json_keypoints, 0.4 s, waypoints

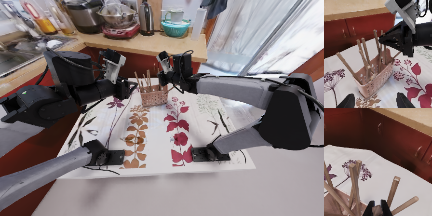R 389 -10 243, 74 57 -36, 62 -78 5, 8. L 241 114 306, 76 -52 -39, -56 -83 0, 52. Camera -74 -2 563, 58 -4 -82, -4 -100 3
{"right": {"points": [300.5, -78.1, 286.4, 380.3, 1.1, 242.4, 398.0, -20.9, 243.7]}, "left": {"points": [149.7, 175.7, 353.2, 220.9, 83.8, 306.4, 261.4, 143.4, 306.4]}}

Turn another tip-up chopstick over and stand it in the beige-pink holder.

{"right": {"points": [300.4, -78.3, 287.4, 374.9, 7.8, 243.3, 403.5, -27.8, 245.7]}, "left": {"points": [150.1, 175.7, 352.8, 221.6, 83.9, 306.4, 261.9, 143.3, 306.4]}}
